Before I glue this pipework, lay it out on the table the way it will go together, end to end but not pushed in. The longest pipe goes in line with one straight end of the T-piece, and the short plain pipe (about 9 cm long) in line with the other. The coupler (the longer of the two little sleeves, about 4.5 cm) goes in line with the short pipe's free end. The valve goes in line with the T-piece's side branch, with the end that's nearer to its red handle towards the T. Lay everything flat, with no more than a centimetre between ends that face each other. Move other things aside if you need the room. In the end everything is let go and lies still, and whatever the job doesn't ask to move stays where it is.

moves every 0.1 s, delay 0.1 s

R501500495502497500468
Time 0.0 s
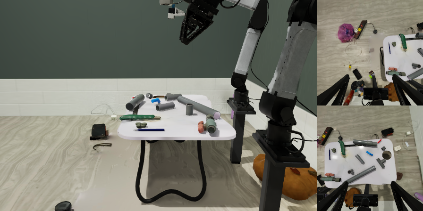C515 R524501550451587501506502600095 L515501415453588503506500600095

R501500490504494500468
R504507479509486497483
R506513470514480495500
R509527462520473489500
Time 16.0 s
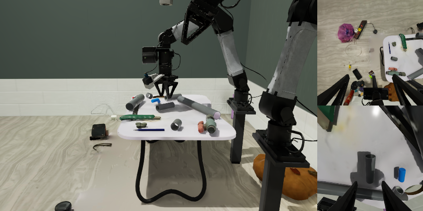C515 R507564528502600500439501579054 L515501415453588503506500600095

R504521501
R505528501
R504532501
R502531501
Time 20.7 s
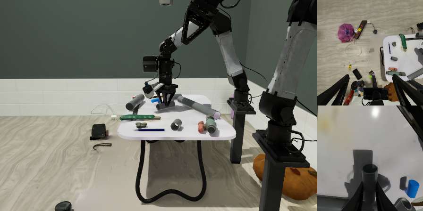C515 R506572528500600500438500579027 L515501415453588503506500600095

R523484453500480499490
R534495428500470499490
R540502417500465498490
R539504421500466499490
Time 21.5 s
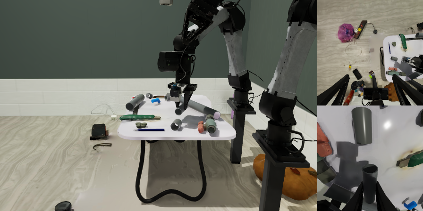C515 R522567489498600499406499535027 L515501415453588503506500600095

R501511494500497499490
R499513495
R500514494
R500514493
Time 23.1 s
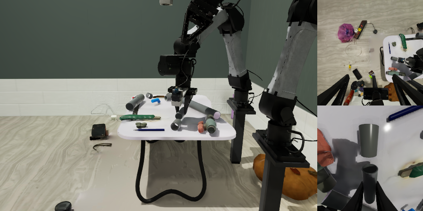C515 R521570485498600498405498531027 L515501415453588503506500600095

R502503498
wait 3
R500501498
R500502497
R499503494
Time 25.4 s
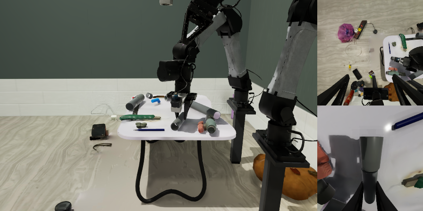C515 R521574481498600498405499531029 L515501415453588503506500600095

R501501501500500500526
hold
R501501501
R502501501
R502491501
R502482502
R501466501
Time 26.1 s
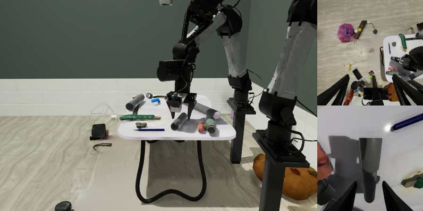C515 R521574481498600498405499531057 L515501415453588503506500600095

R500452500
R500453506500501501500
R503460514500502501500
R506475531501506500500
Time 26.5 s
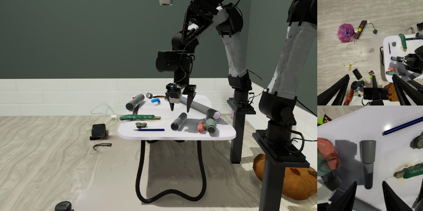C515 R520566480498600498405499531057 L515501415453588503506500600095

R506484544501508499500
R506490560501512499500
R506491567500513499500
R506491574500513500500
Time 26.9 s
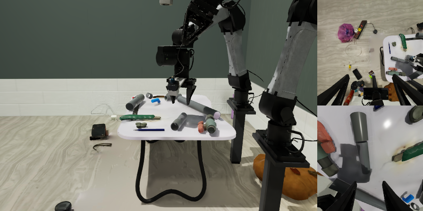C515 R521561491499600499408500539057 L515501415453588503506500600095

R505491578499513501500
R505492583500514502500
R505493585500514502500
R504494585500513502500
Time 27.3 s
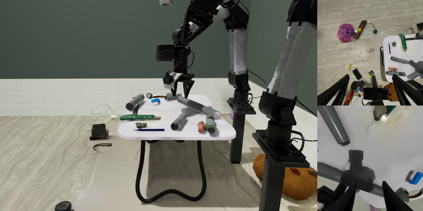C515 R523561521501600499420502560057 L515501415453588503506500600095

R505494584500512501500
R505495581501511501500
R506495577501510501500
R504495570501508500500
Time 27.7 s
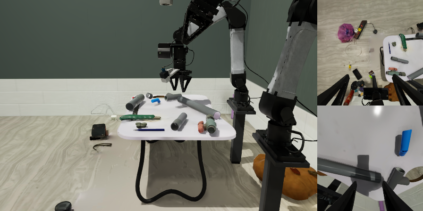C515 R524560550501600499435501576057 L515501415453588503506500600095

R502495565501507500500
R503498553501505499500
R505499544501504499500
R504503528
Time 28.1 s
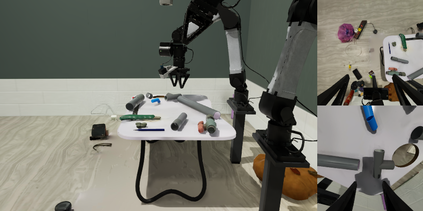C515 R524560569499600499446500584057 L515501415453588503506500600095

R503506518500500498500
R502507508
R500506506
R499502505
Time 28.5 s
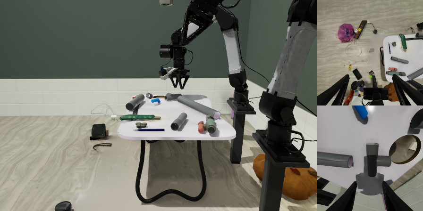C515 R525563576501600498448502586057 L515501415453588503506500600095

R501501504
R502500503
R503500502
R503500502
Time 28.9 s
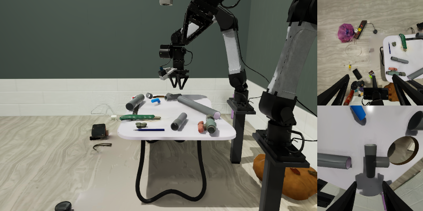C515 R524563576500600499448501585057 L515501415453588503506500600095

R503500502
R503500502
R503500502
R503500502
R503500502
R503500502
R503500502
R503500502
R503500502
R502500501
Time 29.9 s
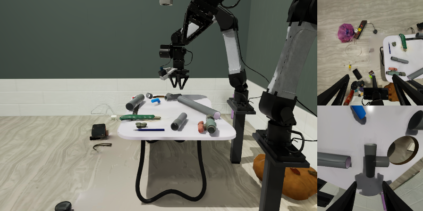C515 R525563577500600499447501585057 L515501415453588503506500600095

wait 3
R502503499
R502507499
R503514498500500500500
R503521498
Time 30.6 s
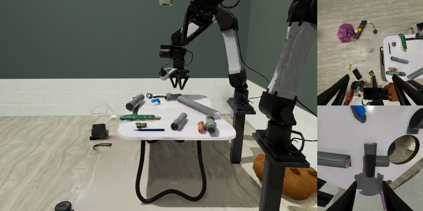C515 R525564577501600499447501585057 L515501415453588503506500600095

R501526499
R498527501
R496524503502500502500
R495521503502500503500
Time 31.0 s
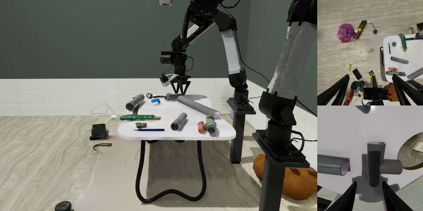C515 R527572576503600498447503585057 L515501415453588503506500600095

R495514503502500503500
R495510503502500503500
R496506502
R497505502
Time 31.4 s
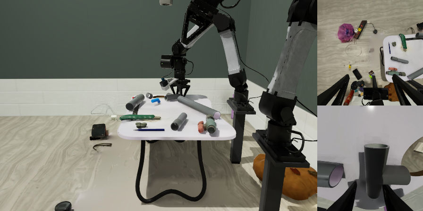C515 R526576576501600499447502585057 L515501415453588503506500600095

R499505500
R499505500
R500504500500500500460
R500503500500500500460
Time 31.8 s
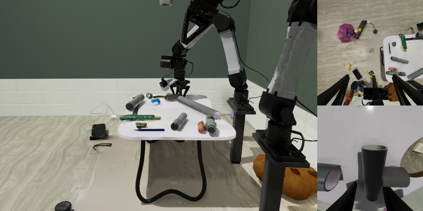C515 R526577576501600500447501585048 L515501415453588503506500600095

R500502500500500500462
R500502499500500500472
R500502499500500500472
R500502499500500500472
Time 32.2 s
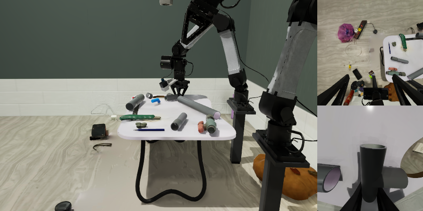C515 R526577576501600500447501585030 L515501415453588503506500600095

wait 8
R502493499
R502484499
R501468500
R500452500
R498444498501499502490
R499443494501498503490
R505458475501492501490
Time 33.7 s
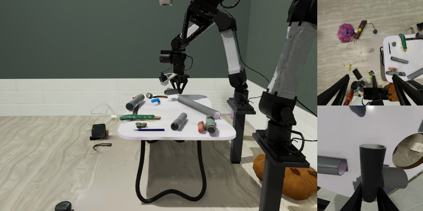C515 R525570577502600499447502585030 L515501415453588503506500600095

R507473457500486500490
R508483435500477500490
R511488423499473500490
R511489416500470501490
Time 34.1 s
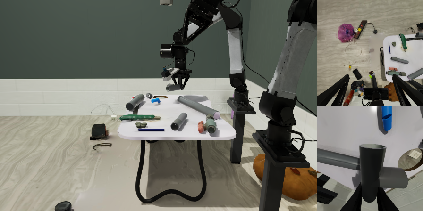C515 R527562563502600500434501575030 L515501415453588503506500600095

R510489414500470502490
R509489417500471503490
R509490422500474502490
R507494437499481502490
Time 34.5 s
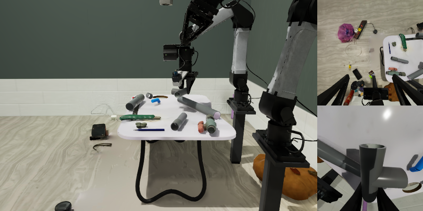C515 R530561534502600501410502544030 L515501415453588503506500600095

R506497448499485502490
R504510470499493502490
R501523484499498502490
R499531493
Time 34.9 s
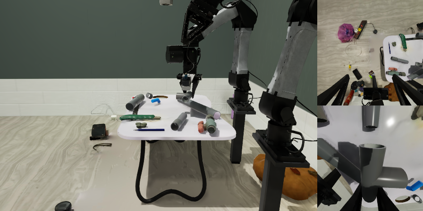C515 R533563518502600501404501526030 L515501415453588503506500600095

R494530494499501503490
R490517491498501505490
R488507490498501505490
R489501491498501505490
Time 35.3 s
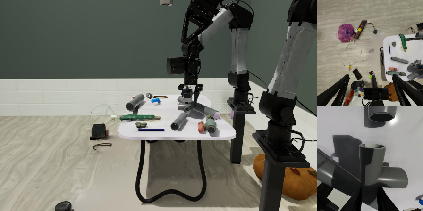C515 R535573518504600502404504527030 L515501415453588503506500600095

R491500492499501504490
R494499493499501503490
R496498494
R497498495
